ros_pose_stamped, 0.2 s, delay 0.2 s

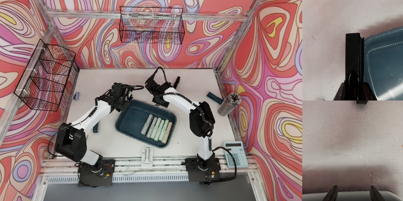R 371 -85 101, 35 -20 -91, -45 -89 2, 42. L 349 163 133, 51 -12 -85, -57 -79 -23, 27. Camera -156 26 980, 52 -3 -85, -2 -100 3
right_pose: {position: {x: 0.3710, y: -0.0855, z: 0.1011}, orientation: {x: 0.953, y: -0.223, z: 0.199, w: 0.057}}
right_gripper: {position: 0.0425}
left_pose: {position: {x: 0.3490, y: 0.1630, z: 0.1333}, orientation: {x: -0.905, y: 0.325, z: -0.271, w: 0.032}}
left_gripper: {position: 0.0267}

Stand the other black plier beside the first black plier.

right_pose: {position: {x: 0.4286, y: -0.1111, z: 0.1130}, orientation: {x: 0.951, y: -0.220, z: 0.217, w: 0.012}}
right_gripper: {position: 0.0430}
left_pose: {position: {x: 0.3103, y: 0.1483, z: 0.1175}, orientation: {x: -0.926, y: 0.240, z: -0.285, w: 0.066}}
left_gripper: {position: 0.0084}
